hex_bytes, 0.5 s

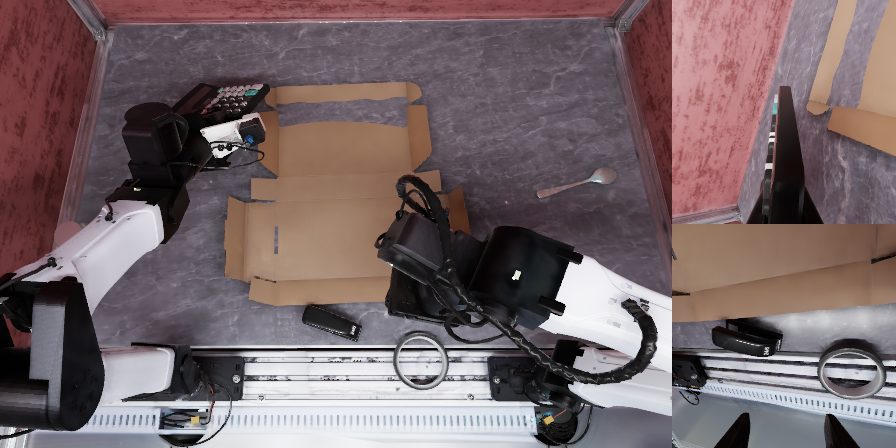R 90 622 85, -28 96 -2, 95 27 -16, 46. L -201 639 403, 29 45 85, 29 80 -52, 17. Camera 786, -1 95 31, 100 2 0

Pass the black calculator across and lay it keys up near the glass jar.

67985D8E075985B6118614FB7C07A185B6E5978FFF
